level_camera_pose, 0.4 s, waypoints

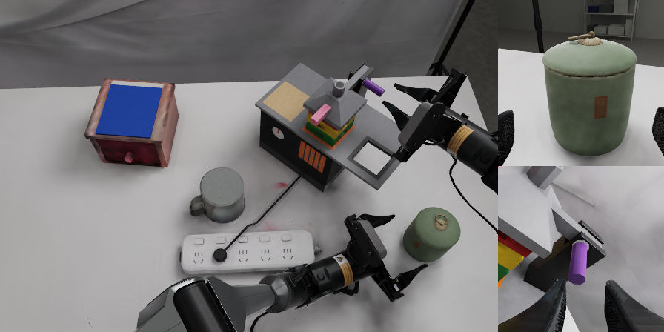R 249 604 494, -53 25 81, 46 -72 53, 29. L 284 795 301, 91 14 40, 40 0 -92, 100. Camera 847, 0 86 51, 100 0 0
R562651373447525581546428553029 L571699325591514540540500408100

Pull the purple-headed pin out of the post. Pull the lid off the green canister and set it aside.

R556653378447526581547429553028 L584701330
